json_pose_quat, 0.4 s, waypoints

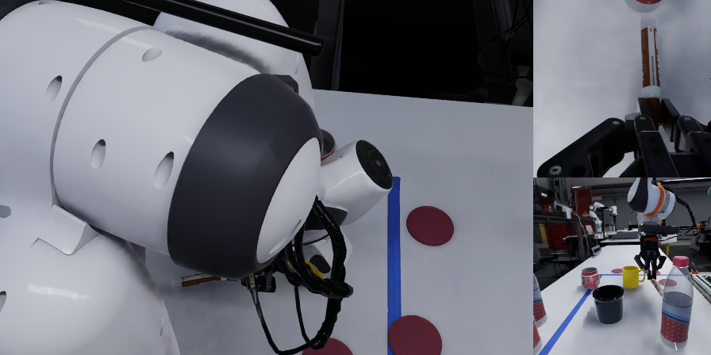R 307 -36 102, -4 53 -84, 96 25 12, 18. Camera -124 -132 938, 60 6 -80, 10 -99 0
{"arm": {"position": [0.307, -0.036, 0.102], "rotation": [0.181, -0.574, -0.770, -0.212], "gripper": 0.018}}

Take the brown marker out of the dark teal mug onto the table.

{"arm": {"position": [0.257, -0.054, 0.046], "rotation": [0.221, -0.676, -0.665, -0.226], "gripper": 0.000}}
